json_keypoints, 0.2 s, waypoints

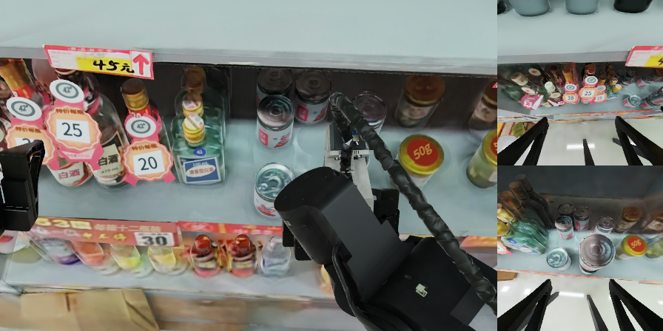R 230 -82 151, 74 6 -67, 8 -100 0, 79. L 189 247 306, 84 -2 -54, -3 -100 -1, 93. Camera -34 0 718, 47 2 -88, 5 -100 0
{"right": {"points": [140.8, -89.1, 231.1, 226.1, -32.9, 151.0, 233.8, -131.7, 151.2]}, "left": {"points": [87.5, 249.1, 370.4, 187.2, 190.3, 305.6, 190.1, 303.4, 306.2]}}

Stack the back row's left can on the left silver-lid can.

{"right": {"points": [137.0, -53.0, 223.6, 228.0, -5.7, 144.3, 227.6, -103.9, 146.0]}, "left": {"points": [87.5, 249.0, 370.5, 187.2, 190.2, 305.6, 190.1, 303.4, 306.3]}}
